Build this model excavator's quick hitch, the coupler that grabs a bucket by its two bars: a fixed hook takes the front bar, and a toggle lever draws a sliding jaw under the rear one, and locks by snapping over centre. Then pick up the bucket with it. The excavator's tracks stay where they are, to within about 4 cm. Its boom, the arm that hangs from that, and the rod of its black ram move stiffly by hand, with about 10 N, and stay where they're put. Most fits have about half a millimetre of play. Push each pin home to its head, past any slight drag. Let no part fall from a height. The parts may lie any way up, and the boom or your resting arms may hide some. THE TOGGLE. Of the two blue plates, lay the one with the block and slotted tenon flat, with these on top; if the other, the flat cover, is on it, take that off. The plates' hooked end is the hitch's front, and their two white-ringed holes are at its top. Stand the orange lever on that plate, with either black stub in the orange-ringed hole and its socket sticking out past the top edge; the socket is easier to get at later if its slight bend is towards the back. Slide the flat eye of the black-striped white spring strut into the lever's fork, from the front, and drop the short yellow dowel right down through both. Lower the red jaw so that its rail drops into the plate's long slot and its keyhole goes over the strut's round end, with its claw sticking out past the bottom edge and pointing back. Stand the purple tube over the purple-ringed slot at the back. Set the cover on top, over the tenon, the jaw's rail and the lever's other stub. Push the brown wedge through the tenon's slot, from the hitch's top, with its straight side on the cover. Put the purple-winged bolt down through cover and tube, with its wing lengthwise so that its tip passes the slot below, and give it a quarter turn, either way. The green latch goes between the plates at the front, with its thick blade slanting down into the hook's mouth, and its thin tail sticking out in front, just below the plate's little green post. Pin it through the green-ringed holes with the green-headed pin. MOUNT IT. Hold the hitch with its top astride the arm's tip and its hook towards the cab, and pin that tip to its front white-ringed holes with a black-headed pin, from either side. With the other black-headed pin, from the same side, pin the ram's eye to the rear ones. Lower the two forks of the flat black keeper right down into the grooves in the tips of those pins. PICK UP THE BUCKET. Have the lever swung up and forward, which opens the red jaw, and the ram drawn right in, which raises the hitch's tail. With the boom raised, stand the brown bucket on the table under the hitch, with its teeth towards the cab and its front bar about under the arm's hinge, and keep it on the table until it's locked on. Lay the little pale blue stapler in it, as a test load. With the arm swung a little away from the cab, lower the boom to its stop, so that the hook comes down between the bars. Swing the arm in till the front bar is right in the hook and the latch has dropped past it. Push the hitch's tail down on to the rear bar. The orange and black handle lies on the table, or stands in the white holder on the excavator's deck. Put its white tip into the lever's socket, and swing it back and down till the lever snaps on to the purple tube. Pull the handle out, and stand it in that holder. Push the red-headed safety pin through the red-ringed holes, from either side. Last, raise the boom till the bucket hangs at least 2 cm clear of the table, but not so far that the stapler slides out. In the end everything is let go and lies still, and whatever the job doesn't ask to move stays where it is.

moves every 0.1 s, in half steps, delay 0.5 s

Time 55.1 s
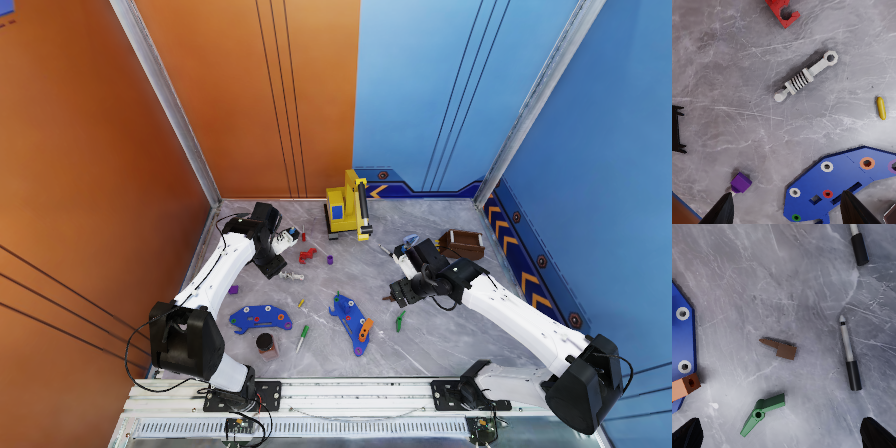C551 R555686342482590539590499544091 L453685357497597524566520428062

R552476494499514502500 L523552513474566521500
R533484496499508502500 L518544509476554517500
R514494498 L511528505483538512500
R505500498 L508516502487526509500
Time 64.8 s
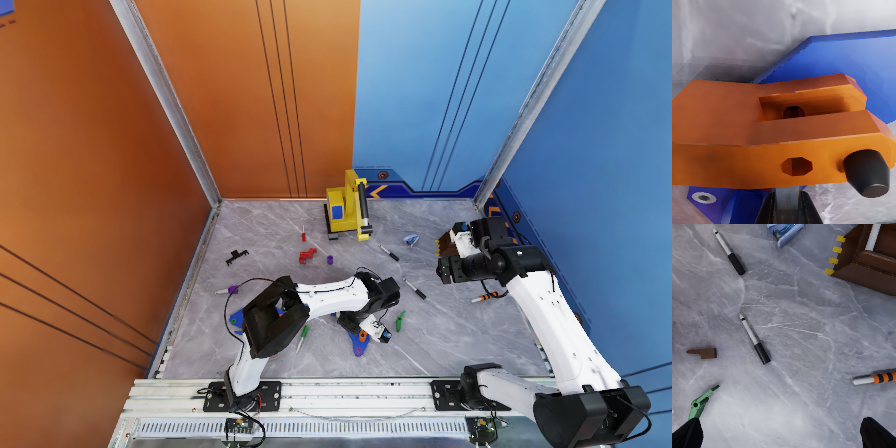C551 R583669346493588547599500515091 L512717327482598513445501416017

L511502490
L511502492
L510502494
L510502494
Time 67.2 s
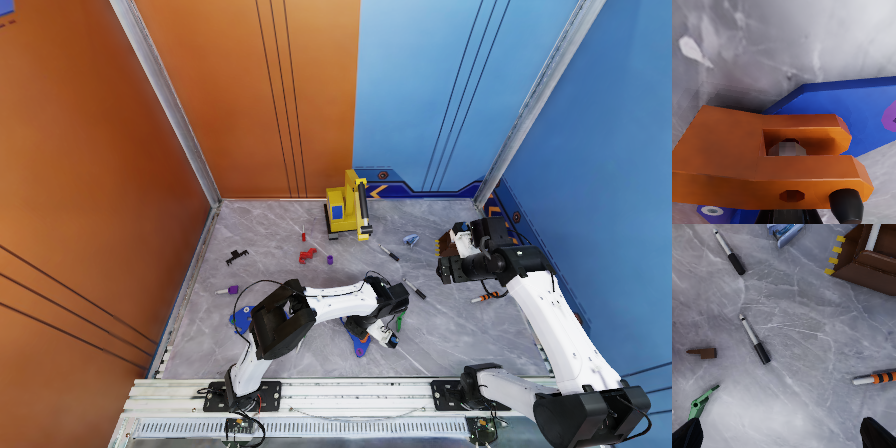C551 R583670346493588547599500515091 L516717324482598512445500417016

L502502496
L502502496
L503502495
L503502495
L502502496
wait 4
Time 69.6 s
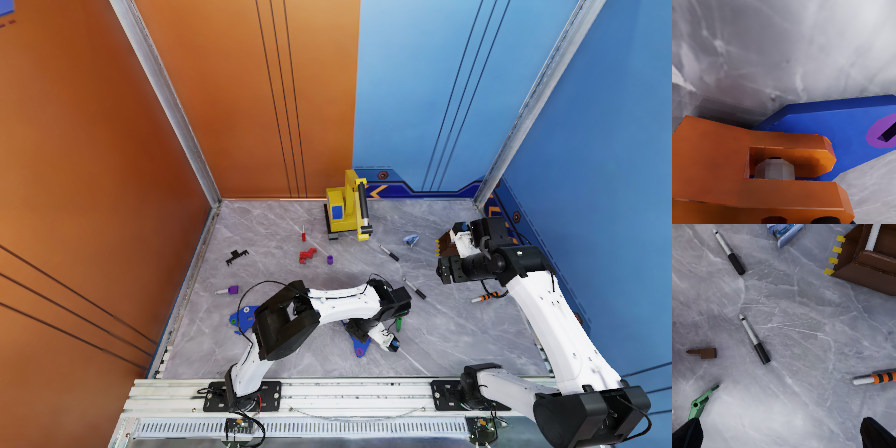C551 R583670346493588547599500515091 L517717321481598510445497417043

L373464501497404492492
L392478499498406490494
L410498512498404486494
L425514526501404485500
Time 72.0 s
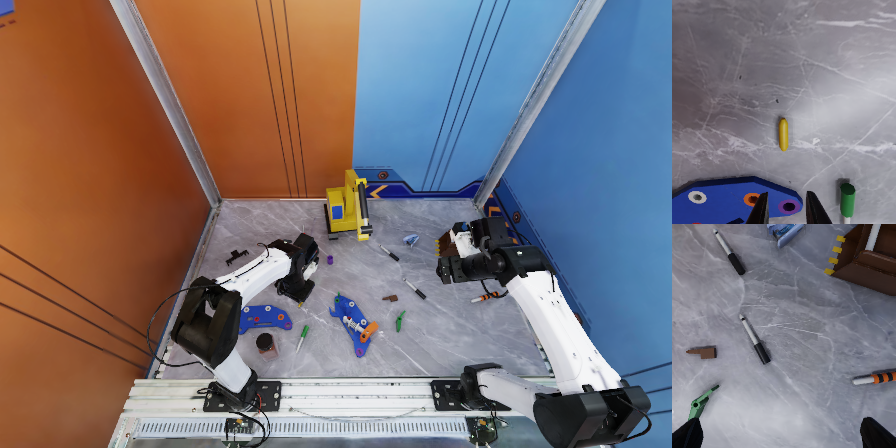C551 R583670346493588547599500515091 L472708341501600501589500454024

L505510509505500498500
L510520520509500495500
L506538514506500496500
L503552508
L502550505503498499500
L503542508
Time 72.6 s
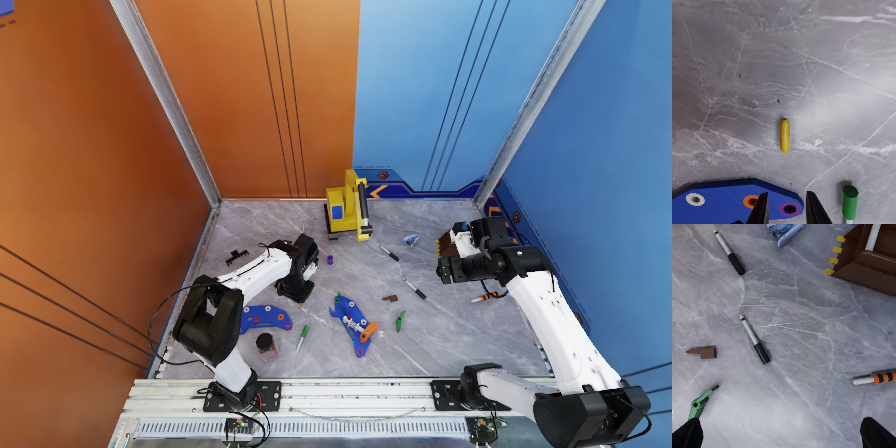C551 R583670346493588547599500515091 L472709341500600500589500454024

L505530509503500499500
L501524503502500501500
L499516502
L500508500
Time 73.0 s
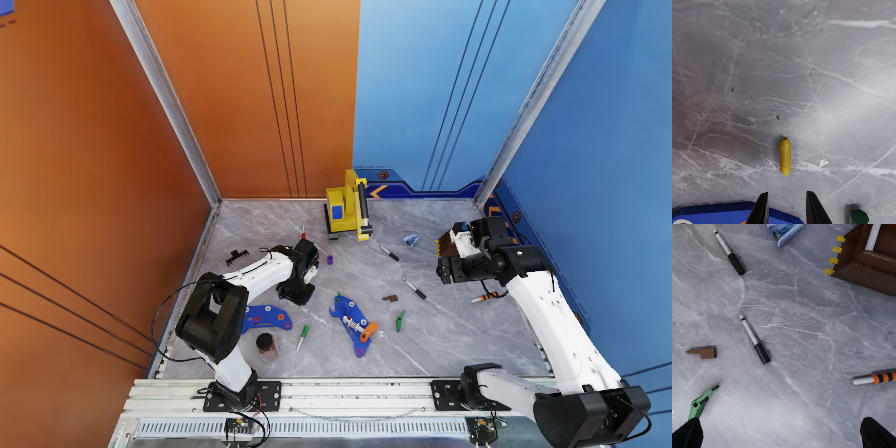C551 R583670346493588547599500515091 L472716341501600501589500454024

hold
hold
hold
hold
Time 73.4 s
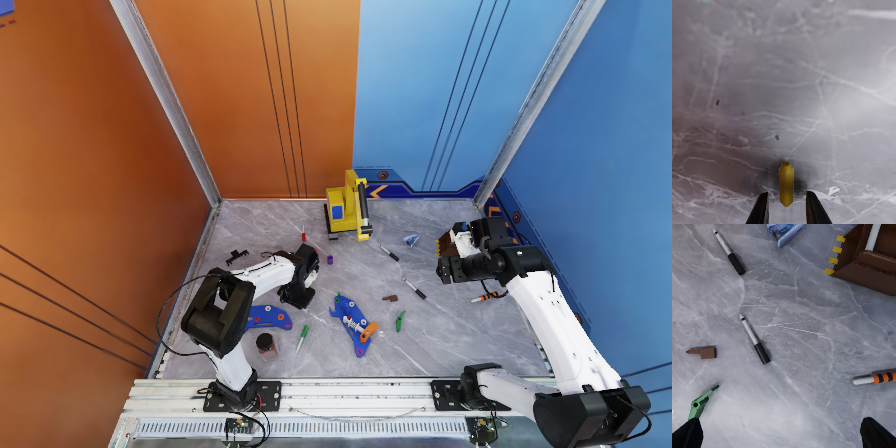C551 R583670346493588547599500515091 L472721341501600501589500454024

L500500500500500500476
L498500499499500502476
L500500500500500500492
L500500500500500500494
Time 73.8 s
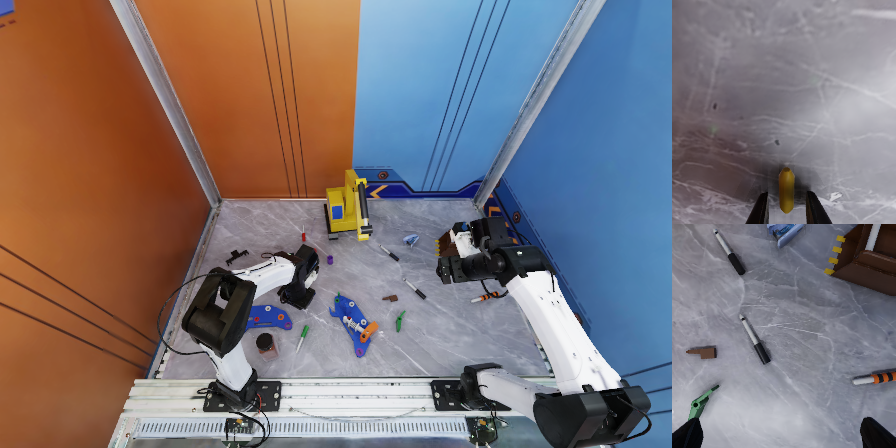C551 R583670346493588547599500515091 L472722341501600501589500455024

L497500501500500500494
L499500502500500500494
R490500497497502507491 L496484498499502502494
R483502494493504514491 L495470497500502504494
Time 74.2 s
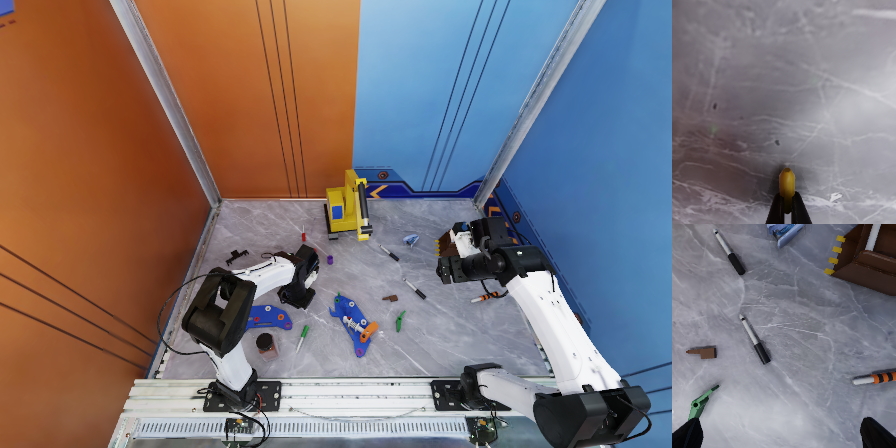C551 R583670346493588547599500515091 L472722341501600501589500455007

R465506490486508529485 L519452529523516502494
R448506484480512541490 L548434565549528499494
R430502480470518554485 L582418579571542494494
R418496476463522564490 L607412582584550492494
R409486476456524568486 L615406566587552491494
R405482472450526571490 L613406552585548490494
R404474469446528572485 L612392538585544485494
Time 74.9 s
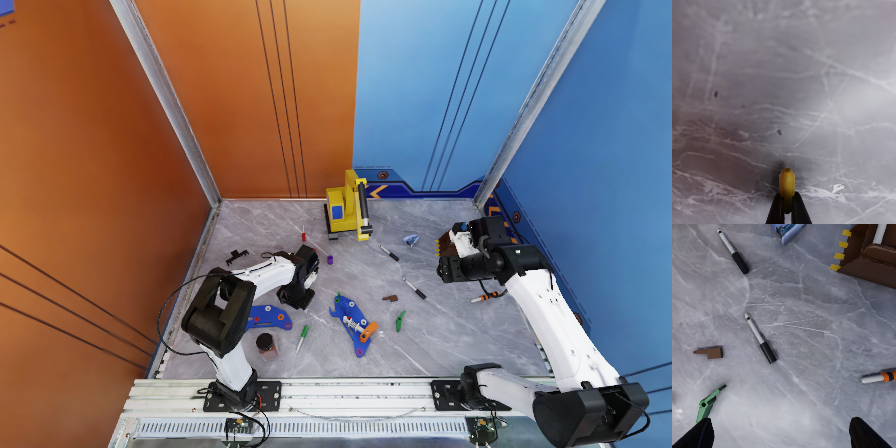C551 R582671346489589544599506512076 L472720341499600502588502453007

R404468465441528572490 L617376534587540480494
R406458464436530569485 L615358520587536475494
R408452465432528567490 L614344508587532471494
R412446467429528566485 L600342490581526466494
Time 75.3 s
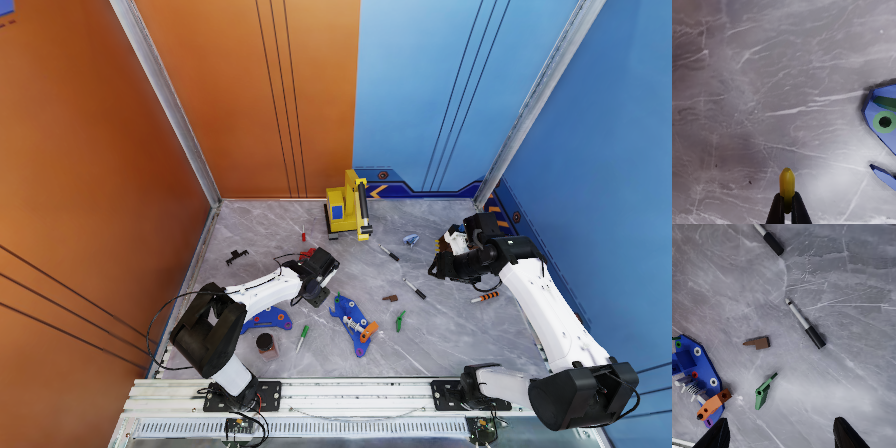C551 R572672345470590531595532498058 L487711348507594535574518435007

R414442466425528564490 L589340476575522463494
R418440472428522558495 L569356471562516463494
R423440481433518552500 L554368471552512465494
R409456487449498537500 L535394482539508470494
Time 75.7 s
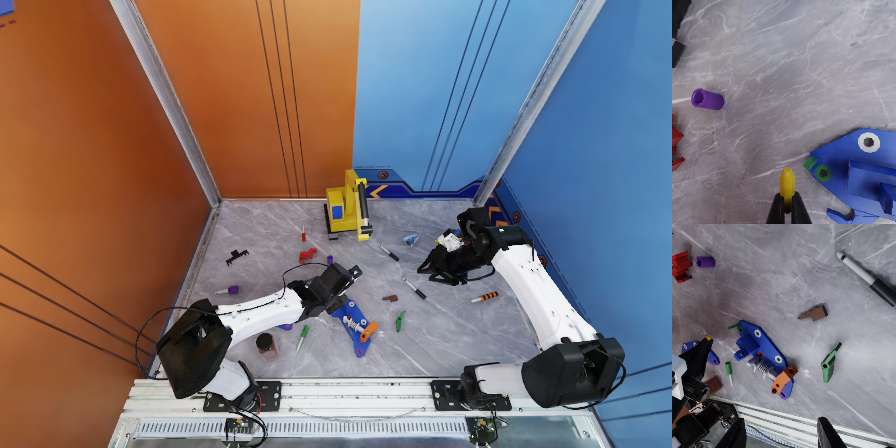C551 R561671343447584515579554471039 L504700347524576560559538429007

R394472489463482527500 L521416488530504474494
R397482484475474519500 L512432497521502479494
R414486481482476514500 L510442503518500482494
R451482483488486512500 L509444504515500483494
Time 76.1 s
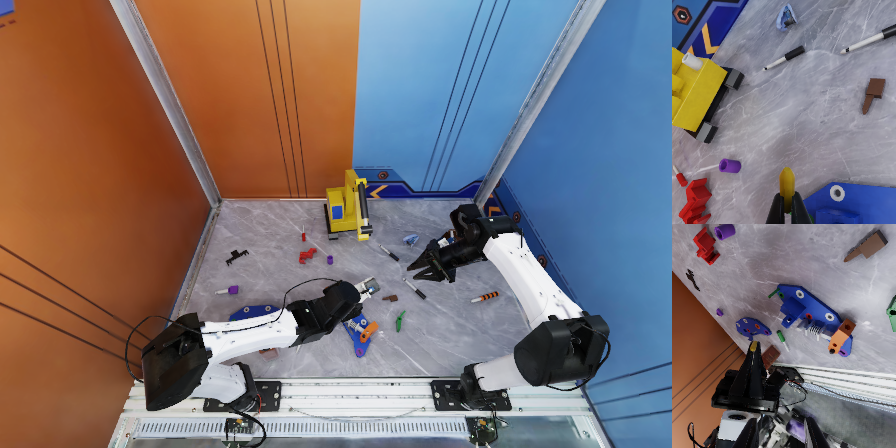C551 R551666342429570499558558443027 L517686341543553574553552433007

R473476487492494512500 L509448504514500485494
R486478489493498510500 L507450503512500484494
R487478489493498510500 L507450503511500486494
R488478488493498510500 L507456503511500486494
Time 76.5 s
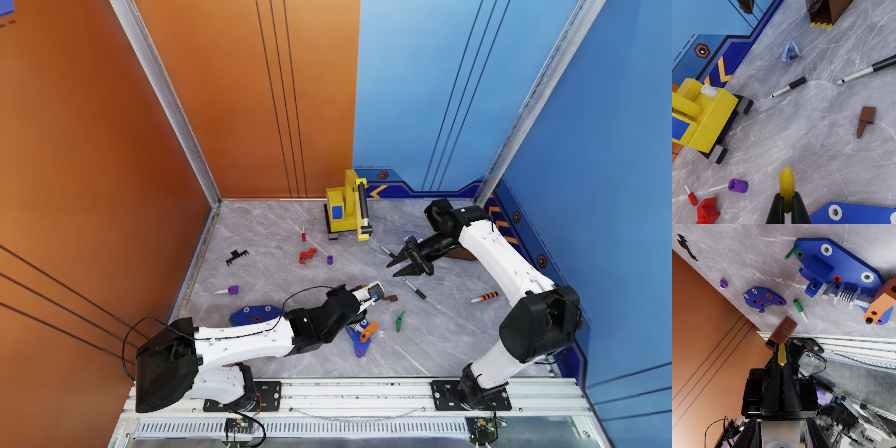C551 R537666342424562483558554438027 L520681338548543576553555436007

R488478488493498510500 L505468503507500490494
R489482490496498509500 L506482501505500494494
R493486492496498505500 L504492502
R497492492 L502496501
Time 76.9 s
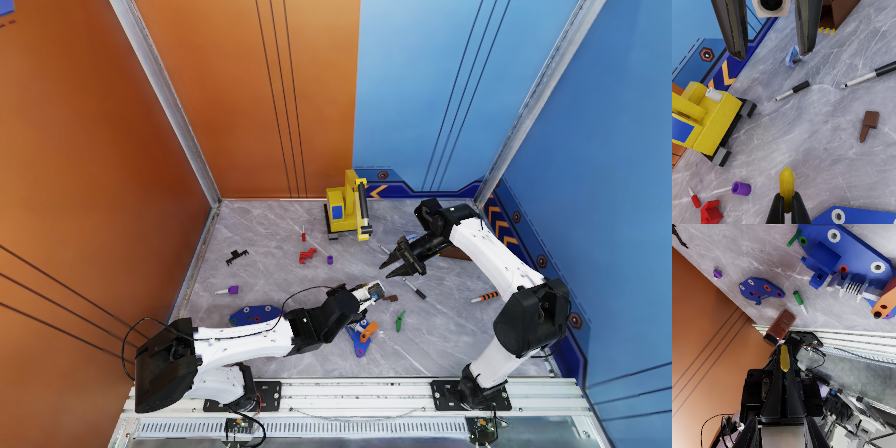C551 R534666341424561479559553439027 L520679338548541577554555437007

R498496495
R500504496
R501506498
R500506500
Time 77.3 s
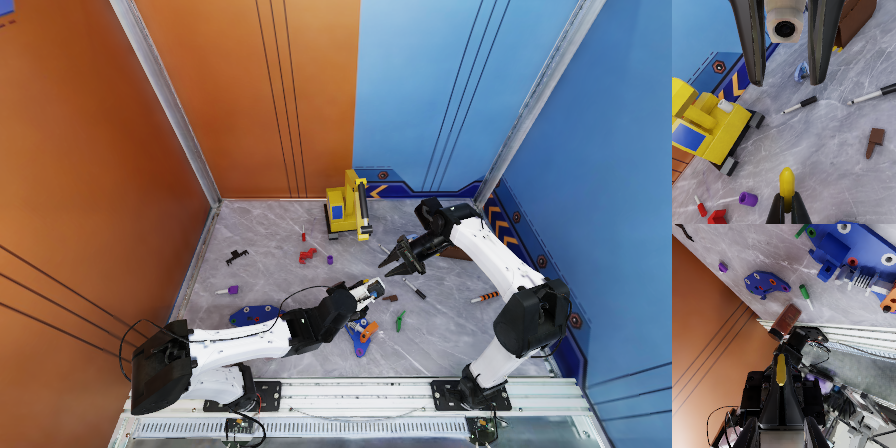C551 R533664341422558478557555439027 L521674339550535579557555439007

R500506500
R500504500
hold
hold
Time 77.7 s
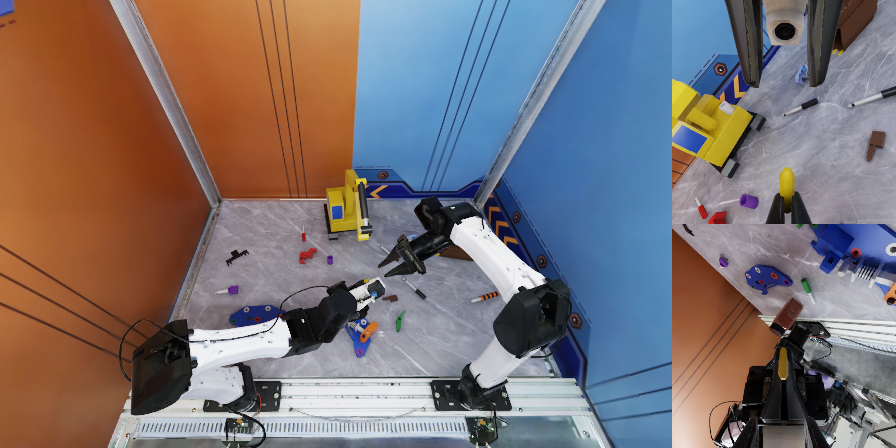C551 R532662340421557477557554439027 L521674339550535579557555439007

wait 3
R488510506504502502500
R475516510505502503500
R465522503
R461522497504502502500
R466520497
R470514499504504502500
R477506498505504503500
R483504494506502501500
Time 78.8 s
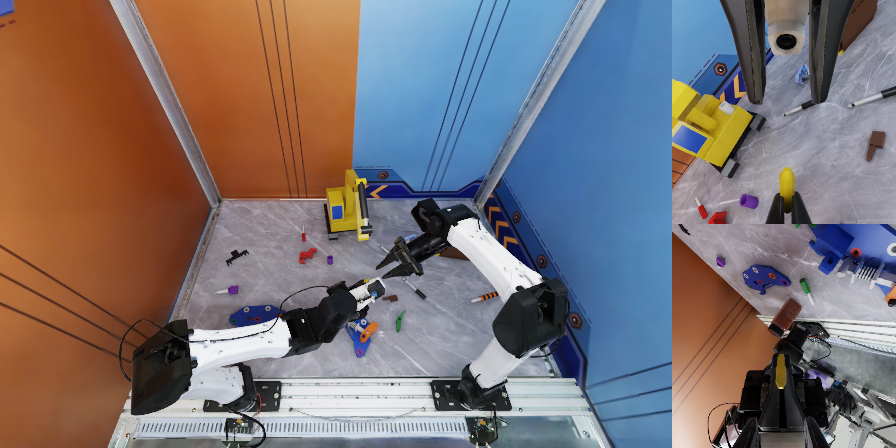C551 R530664340422557476558554439027 L521674339550535579557555439007

R491498496506502501500
R498490499508502502500
R503488504508504502500
R504488502508504502500
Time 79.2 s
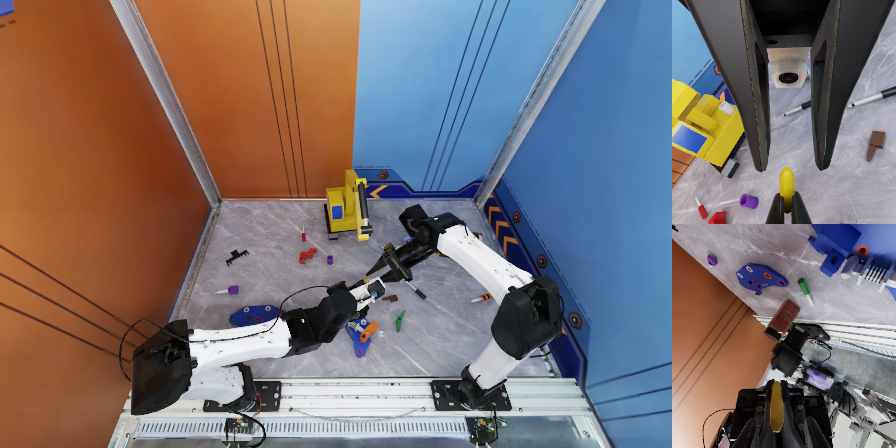C551 R524670338422557474559552438027 L521674339550535579557555439007

R504488502506504501500
R504488502506502501500
R504488502506502501500
R504494502
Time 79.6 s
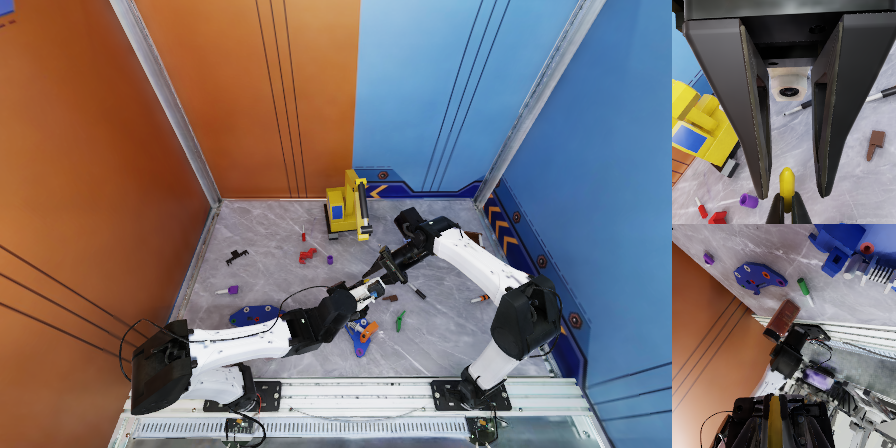C551 R522671337422557473559552438027 L521674339550535579557555439007

hold
R501504503
R501506503
R502506501
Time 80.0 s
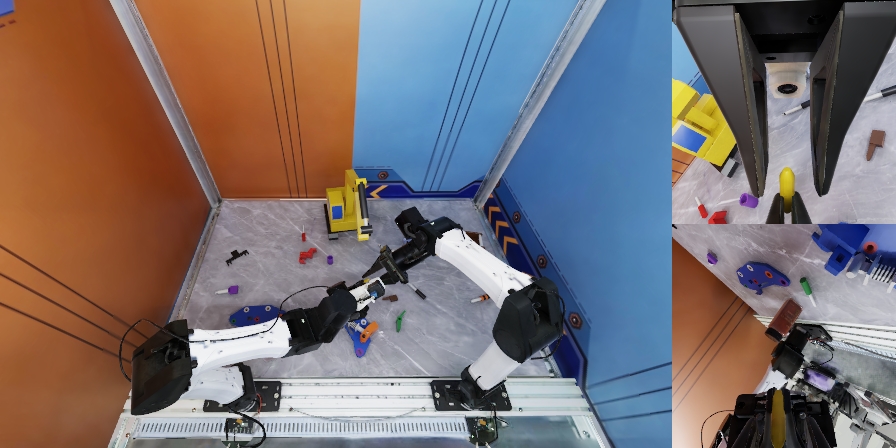C551 R522670337421556474558553438027 L521674339550535579557555439007

R502504501
hold
hold
hold
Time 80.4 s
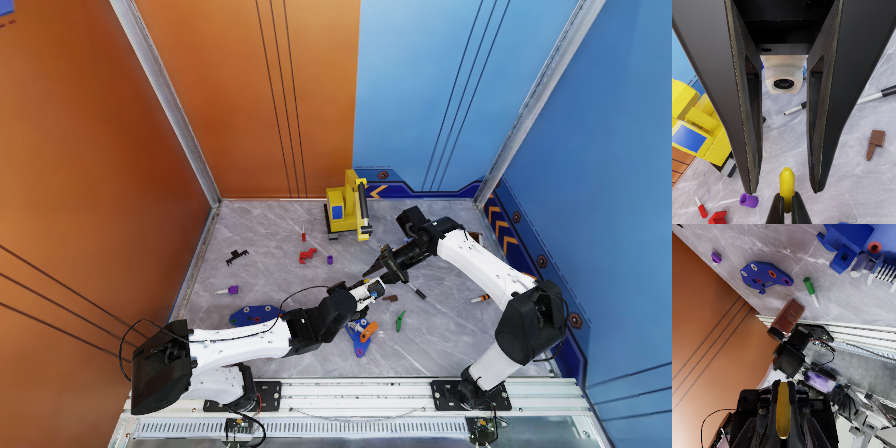C551 R523669337421556476558555439027 L521674339550535579557555439007

R500502500500500500473
R500502500500500500473
R500502500500500500490
R500502500500500500494
R500502500500500500494
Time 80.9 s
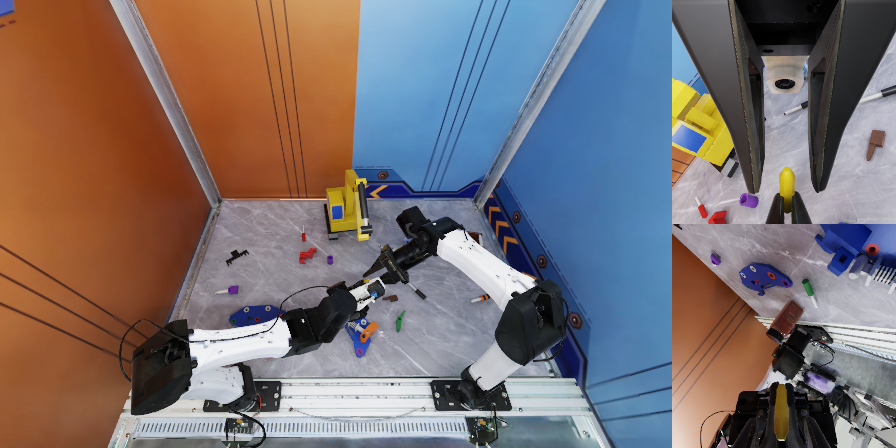C551 R523669337421557476558554439027 L521674339550535579557555439007

R500502500500500500494
hold
hold
hold
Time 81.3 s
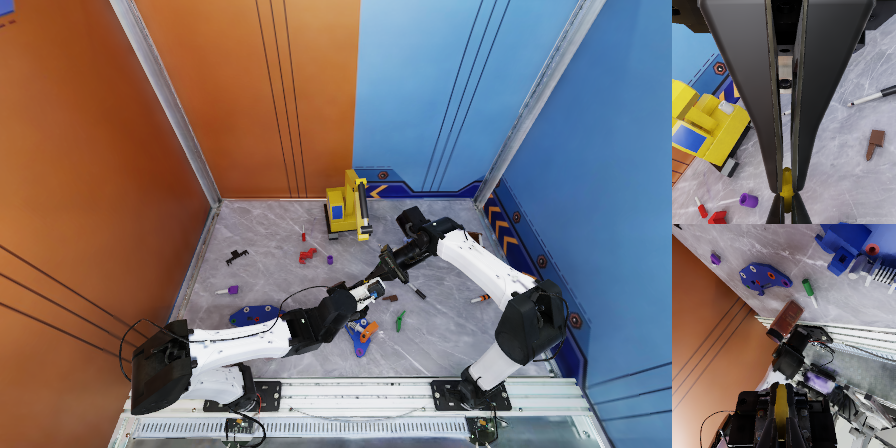C551 R523669337421557476558554439007 L521674339550535579557555439007

hold
L500498500500500500528
L500498500500500500528
L500498500500500500520
hold
R497496501
R498496499
R498496499 L487502489498498504500
R499496502 L476506482497494507500
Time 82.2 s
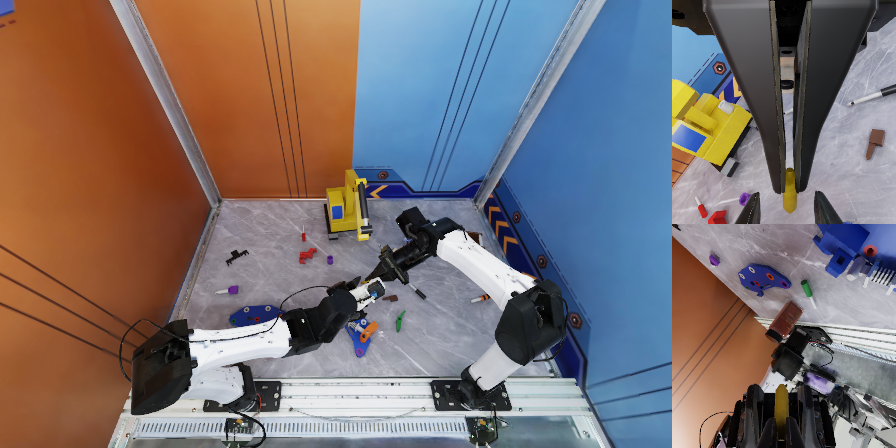C551 R523670337422557476558554439007 L521674339550535579557555439034

L464504460491498509500
L453502444488502507500
R502510496501502494494 L427510490476490508500
R503522493500502487494 L404526543465474512500
R512552475500504473494 L384540575455462514500
R519578456498504462494 L375540575450460512500
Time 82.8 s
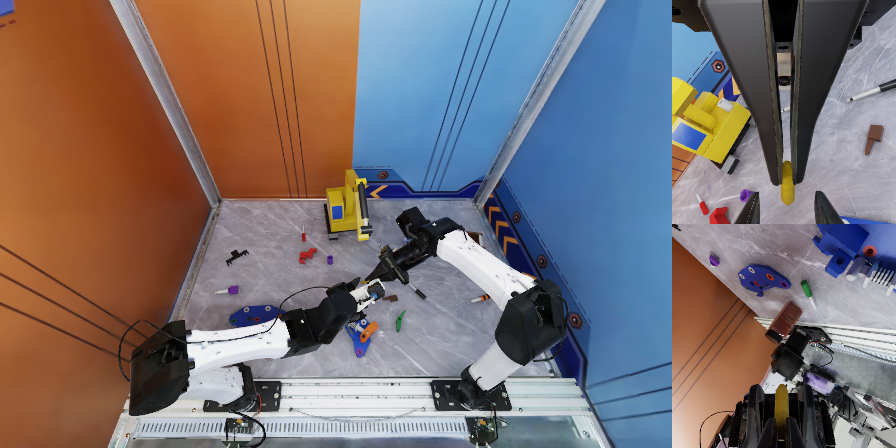C551 R523670337422557476558554439007 L520674337550537579556556439034

R534602430496504447494 L374540550446462505500
R546612418495504440494 L371542533442462501500
R547606425493506426494 L368540512440460496500
R543600438491506413494 L366536498437458492500
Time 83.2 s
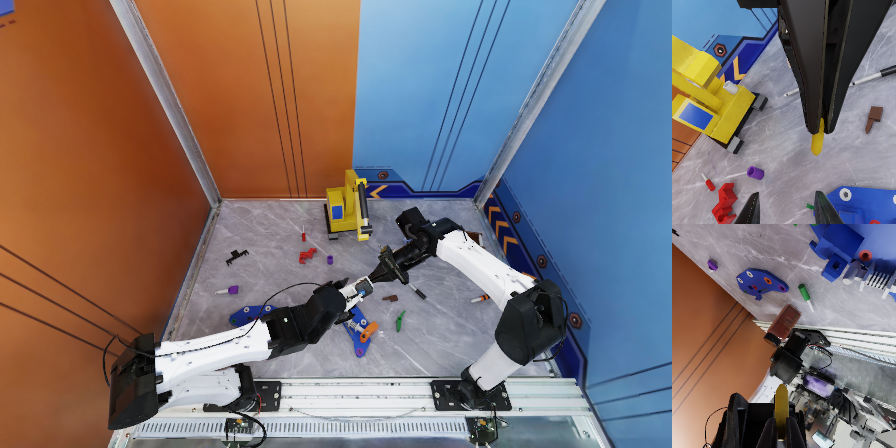C551 R523672337423560477559552439007 L510671338544544578559551438034

R500580469498500426494 L369532477438456486500
R467574491503496439494 L371530463438454481500
R475562501502498459494 L383524448442452477500
R500552500500502471494 L392516444446452474500
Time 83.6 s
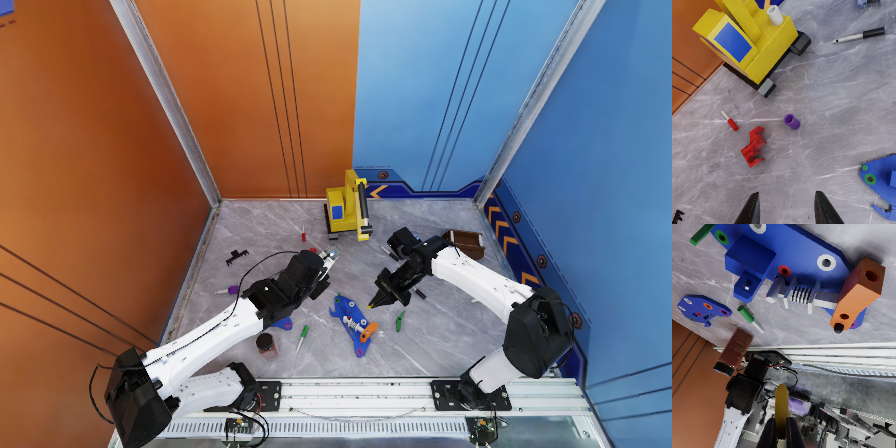C551 R527687324441576472571533438007 L488672351524561576574539445034

R518532500498506481494 L416510444456458477500
R519522502498506486494 L432508447464464478500
R516520499497504488494 L458512458473476483500
R516520499496502489494 L474512467479484488500
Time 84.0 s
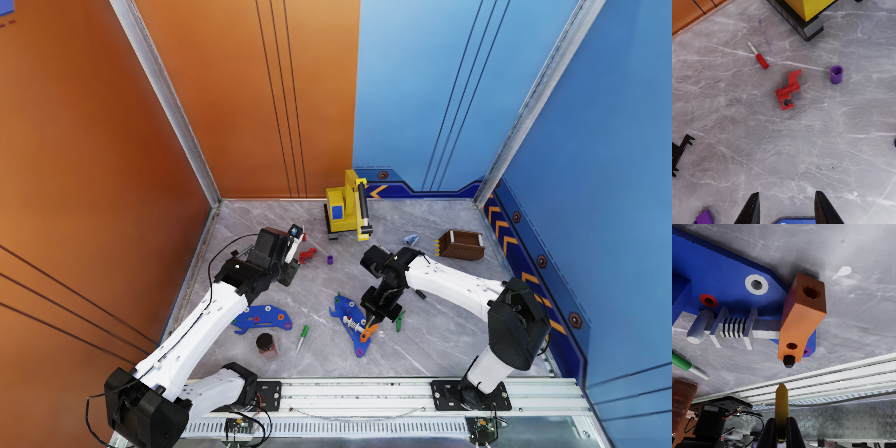C551 R523699317469590469581508442007 L465671353510576564590521461034

R515518496496502489494 L489512477485490490500
R515518496496502489494 L498514481487494494500
R515516496495502491494 L501514485489496495500
R511510496496502494494 L502514487490498497500
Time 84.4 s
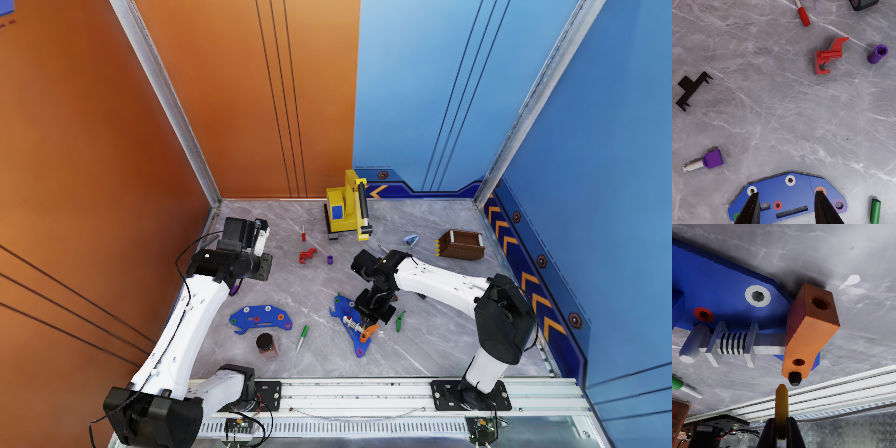C551 R522702318474592471581505442007 L449669349505585553598506482034

R508504497 L501514489493498497500
R505500498 L501512489493498497500
R505500498 L500512491493498497500
R505500498 L499510493494498499500
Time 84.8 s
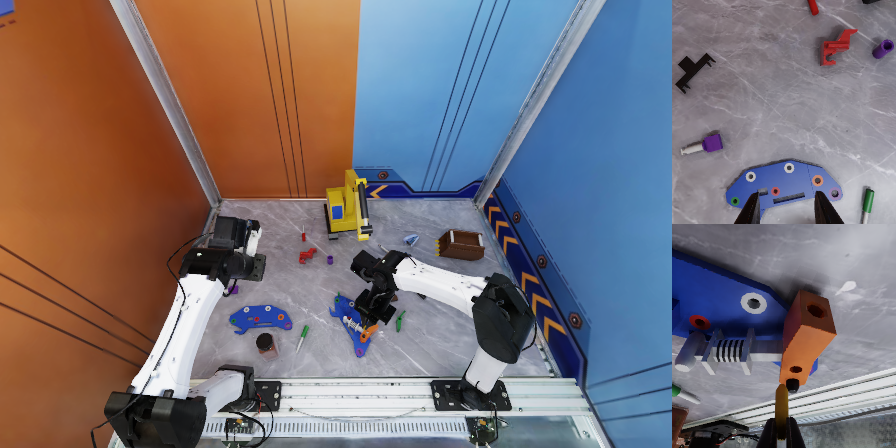C551 R523703318476592471581503442007 L447668346505586550599502486034

L500508496
L499506497
hold
hold
